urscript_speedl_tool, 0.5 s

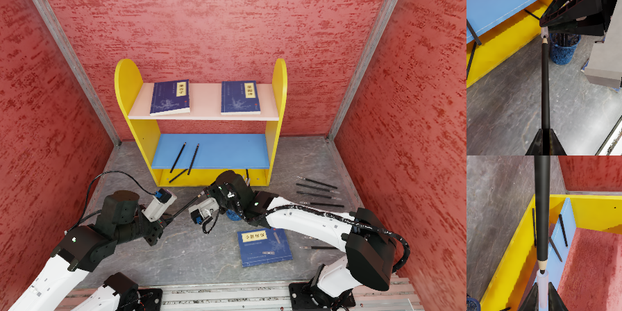R -91 638 406, -65 51 57, -37 -86 35, 10. L -196 631 302, 50 68 54, 73 0 -68, 7. Camera 855, 0 75 66, 100 0 0

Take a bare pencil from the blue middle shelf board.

speedl(in_tool([0.041, 0.003, 0.002, 0.00, 0.00, 0.00]), a=5) # right
rq_move(255) # right
speedl(in_tool([-0.003, 0.001, 0.004, 0.01, 0.03, 0.00]), a=5) # left
rq_move(255) # left
